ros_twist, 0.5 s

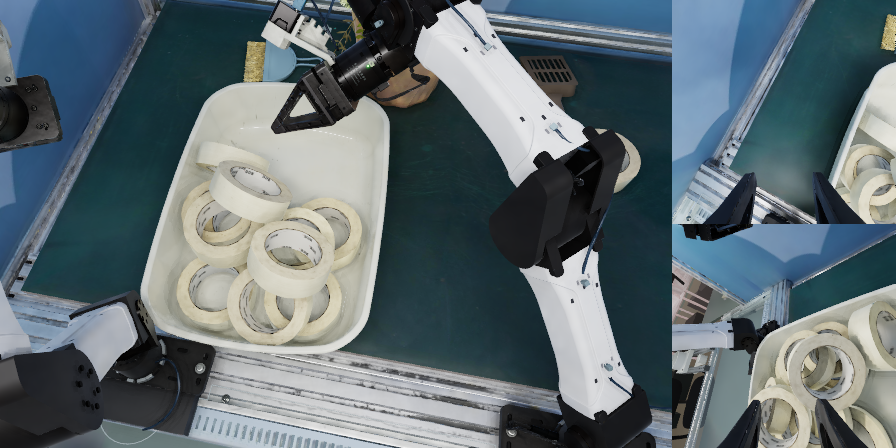R 277 140 254, -45 75 -48, 77 5 -63, 38. L 192 426 283, 49 30 -82, 47 -88 -5, 42. Camera -117 -1 746, 47 9 -88, 19 -98 0

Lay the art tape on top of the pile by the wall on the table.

right_twist: {linear: {x: -0.003, y: 0.024, z: -0.033}, angular: {x: -0.06, y: 0.04, z: 0.00}}
right_gripper: {position: 0.039}
left_twist: {linear: {x: 0.002, y: 0.000, z: -0.002}, angular: {x: -0.01, y: 0.01, z: 0.00}}
left_gripper: {position: 0.042}
